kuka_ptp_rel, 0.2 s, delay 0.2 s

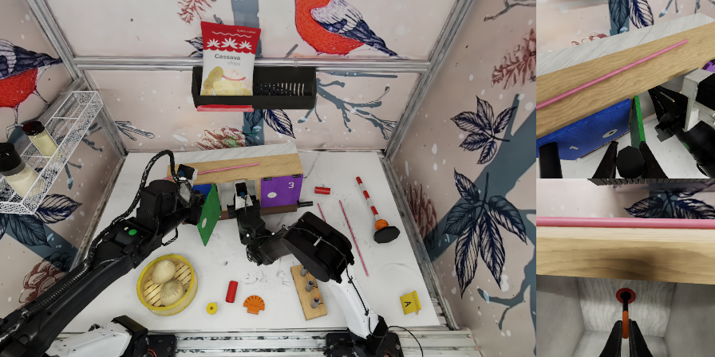R joints 49 128 64 67 36 -2, 443 46 145, 98 21 2, 21 -98 1, 5. L joints -27 64 51 -15 -5 -3, 339 150 247, 81 -29 -50, -34 -94 0, 18. Camera -116 -31 883, 63 -2 -77, -1 -100 2

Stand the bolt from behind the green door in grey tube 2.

R: PTP_REL {A1 -0.08, A2 0.08, A3 0.22, A4 -0.08, A5 -0.07, A6 -0.02}
R: GRIP(0.0)
L: GRIP(0.0)
